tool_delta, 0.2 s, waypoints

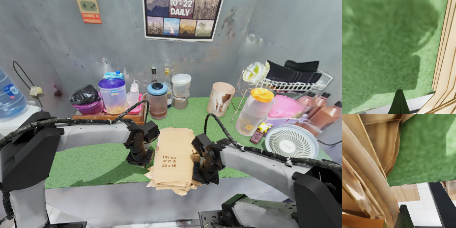R 147 609 242, -12 99 -1, 97 11 -23, 0. L -100 605 305, 10 99 -3, 98 -11 -17, 0. Camera 637, 3 67 74, 100 -4 0

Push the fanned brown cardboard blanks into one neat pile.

R506504499497503501500 L501498501500500499500
